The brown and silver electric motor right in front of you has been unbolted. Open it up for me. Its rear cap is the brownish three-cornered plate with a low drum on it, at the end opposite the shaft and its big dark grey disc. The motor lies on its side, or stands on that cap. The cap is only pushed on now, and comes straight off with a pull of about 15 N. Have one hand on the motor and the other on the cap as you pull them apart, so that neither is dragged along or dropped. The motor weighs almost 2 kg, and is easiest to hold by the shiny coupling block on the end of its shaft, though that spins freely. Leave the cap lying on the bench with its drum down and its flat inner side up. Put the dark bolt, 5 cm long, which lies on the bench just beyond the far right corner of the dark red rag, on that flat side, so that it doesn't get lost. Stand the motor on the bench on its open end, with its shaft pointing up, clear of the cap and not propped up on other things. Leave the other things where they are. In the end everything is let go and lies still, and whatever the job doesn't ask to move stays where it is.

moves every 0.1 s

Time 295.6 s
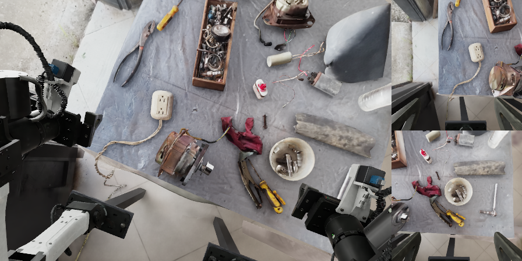C582 R569642234519588543594497465094 L442643279515589543594501466094

L507504496500503503500
L514507492500506505500
L533517482499514512488
L545522474501518518488
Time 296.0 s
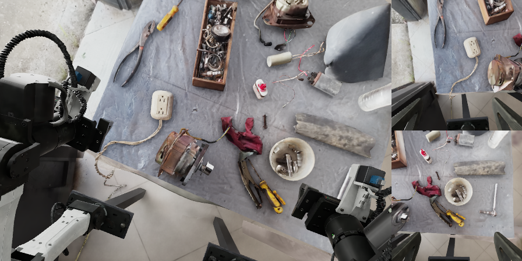C582 R569642234519588543594497465094 L448647277515591539590504458088

L555526468503522523487
L553527469506521526493
L551527472510520527493
L551530476512520529500
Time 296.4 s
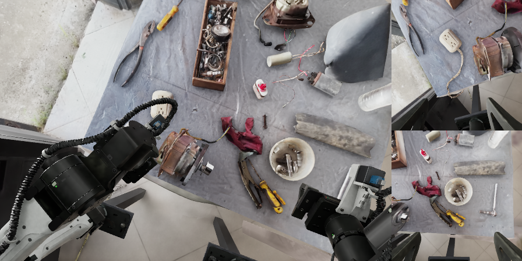C582 R569642234519588543594497465094 L471656263506593537566524429074

L553533479514521531500
L554533479517523531500
L554531479520526531500
L555528479522529531500
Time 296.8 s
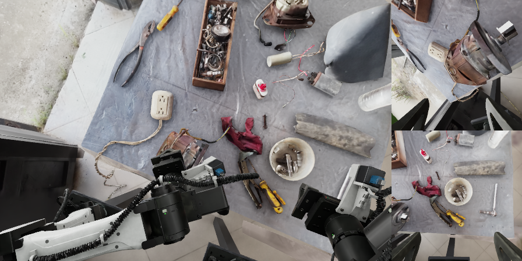C582 R569642234519588543594497465094 L492669251490588547528548417073

L555526481524530530500
L556523483524532528500
L547525488522529524500
L539528492519525521500
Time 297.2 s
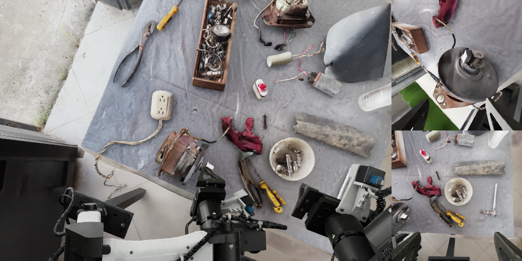C582 R569642234519588543594497465094 L513684241486572568481566427073

L526529499515517515500
L518530502511512510500
L509522505508507506500
L502518505506505505500
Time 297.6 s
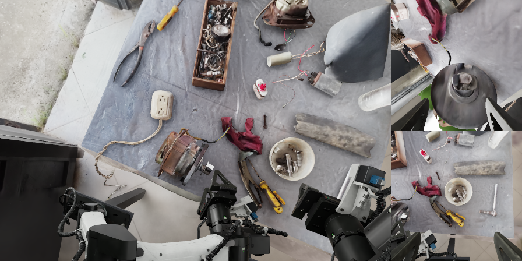C582 R569642234519588543594497465094 L519694240489566574469569435073

L499510504505504505500
L497506503505503506500
L496503503505502506500
L495502503505502507500
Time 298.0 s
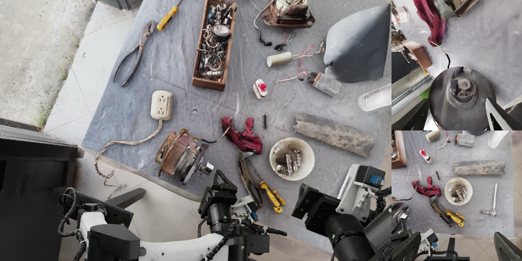C582 R569642234519588543594497465094 L520695240491565575469570435073

L495502503505502507500
L495501503504502507500
L495501502503502506500
L495499501502502505500
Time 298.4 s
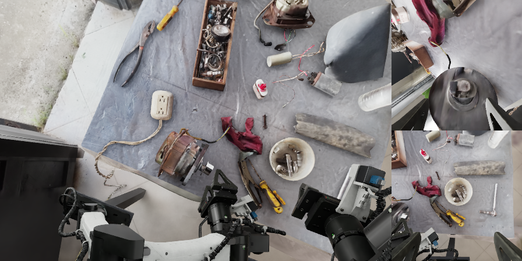C582 R569642234519588543594497465094 L520696240490563577466571438073

L495498501502501504500
L494499500501500504500
L494500500500500503500
L496500500
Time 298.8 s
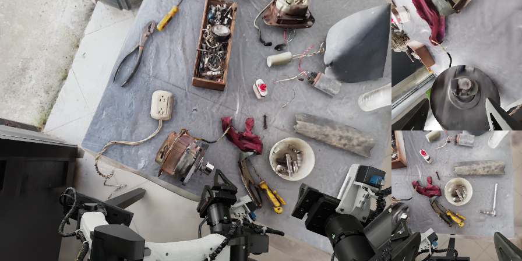C582 R569642234519588543594497465094 L519696240489562578464570439073

L498500500
hold
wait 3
L503502502500500498500
L505504504501499496500
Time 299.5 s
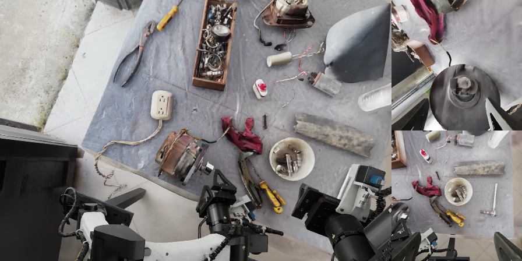C582 R569642234519588543594497465094 L518696240488562578463570439073

L504510509502498496500
L504514513502498496500
L505517516502498496500
L505518519501498496500
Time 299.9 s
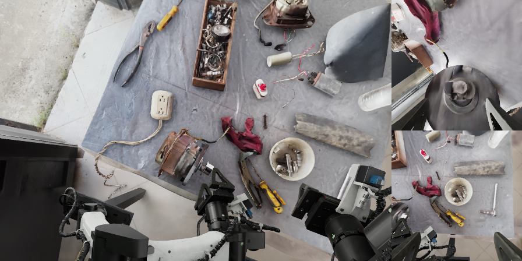C582 R569642234519588543594497465094 L517699242487561578462570439073

L506515520501498495500
L506513518500498495500
L504509514500499497500
L501507511500499499500
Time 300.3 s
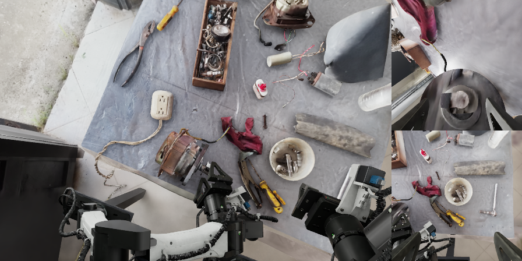C582 R569642234519588543594497465094 L516702246486561578462569439073

L502506508
L503504506501499497500
L504504506501499496500
L504503506501499496500
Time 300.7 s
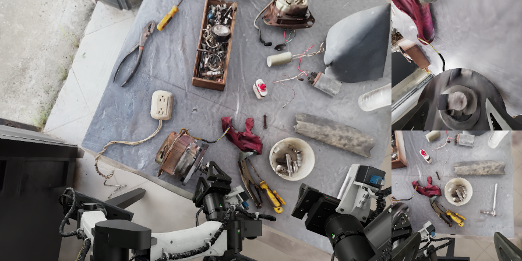C582 R569642234519588543594497465094 L515703246485561578460568439073

L506502506501499496500
L506501506501498495500
L506501506501498496500
L504501504500499497500
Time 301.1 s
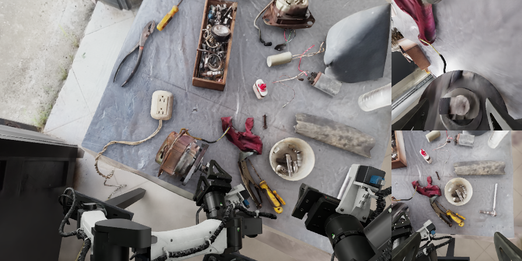C582 R569642234519588543594497465094 L516703247485561578462570439073

L503501502
L503500500
hold
hold
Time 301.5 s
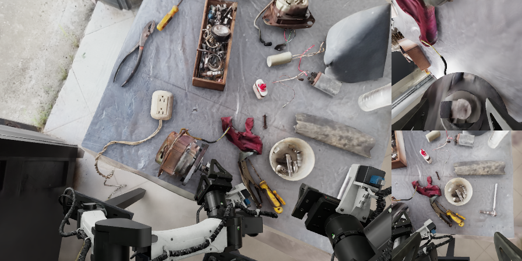C582 R569642234519588543594497465094 L517703248486561578464570439073

hold
L500499500500500500460
L500499500500500500460
L500499500500500500460
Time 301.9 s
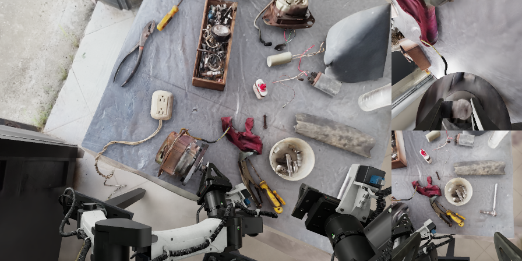C582 R569642234519588543594497465094 L517703248486561578464570439034

L500500499500500500466
L500500499500500500467
L500500499500500500467
L499498500499500499490
L498496500498500497490
L496492502496500493490
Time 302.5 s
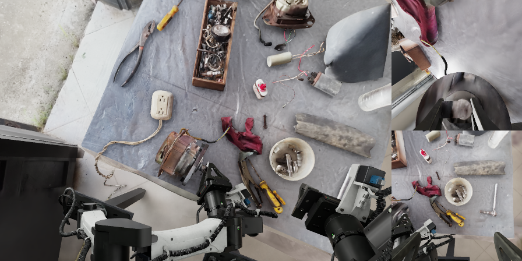C582 R569642234519588543594497465094 L517703248486561578464570439034

L493487503493500488490
L489479506489500482490
L485472508486499478490
L482469510484498474490
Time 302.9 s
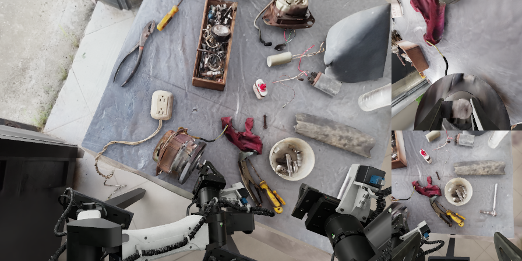C582 R569642234519588543594497465094 L514699249497569572474569433034

L482469510484499473490
L482470509484500473490
L484471507485501473490
L485471506485502472490
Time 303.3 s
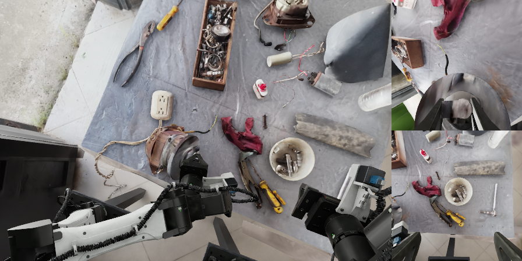C582 R569642234519588543594497465094 L507692254514578560493562421034

L487471505486503471490
L489472505485503470490
L490473503485503470490
L492473503486504469490
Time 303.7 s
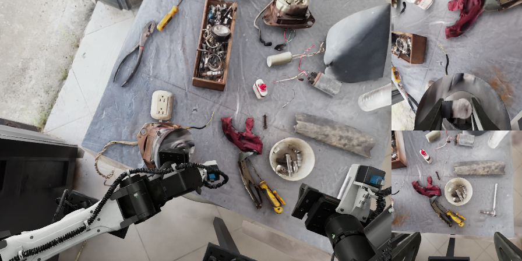C582 R569642234519588543594497465094 L500686258530580552508552415034

L495471501486506468490
L496466501487507467490
L498460501489509467490
L500452501492510466490
